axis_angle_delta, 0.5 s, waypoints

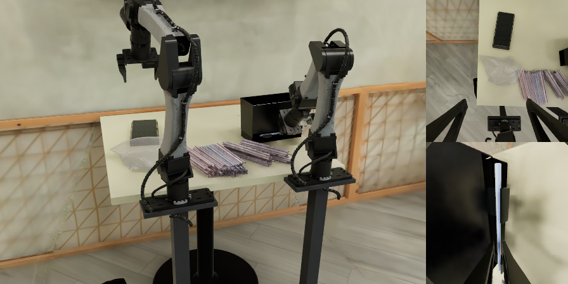R 344 -268 50, 70 5 -71, -71 -4 -70, 15. L 275 275 317, 46 0 -89, 0 -100 1, 93. Camera -1004 455 613, 88 -29 -37, -31 -95 0

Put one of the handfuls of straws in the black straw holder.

right position: -0.9 0.0 0.1; rotation: 0.06 0.96 0.27 1.7; gripper: 1.4
left position: 0.0 0.0 0.0
